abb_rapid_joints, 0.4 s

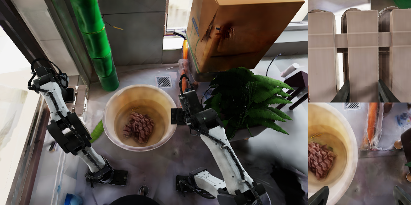R joints 28 64 75 -68 11 18, 248 -128 263, 55 7 -83, 11 -99 0, 94. L joints 40 101 98 -69 9 26, 317 453 201, 33 8 -94, 21 -98 -1, 38. Camera -149 -14 961, 54 4 -84, 9 -100 1
T_ROB_R: MoveAbsJ [27.9,64.4,74.9,-68.5,11.5,18.1], vmax, fine, tool0;
T_ROB_R: g_MoveTo 93.7;
T_ROB_L: MoveAbsJ [40.2,100.8,97.6,-68.6,8.6,26.4], vmax, fine, tool0;
T_ROB_L: g_MoveTo 38.4;

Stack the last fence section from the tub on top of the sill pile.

T_ROB_R: g_MoveTo 93.8;
T_ROB_L: MoveAbsJ [42.5,102.7,101.3,-69.2,11.7,28.7], vmax, fine, tool0;
T_ROB_L: g_MoveTo 25.2;
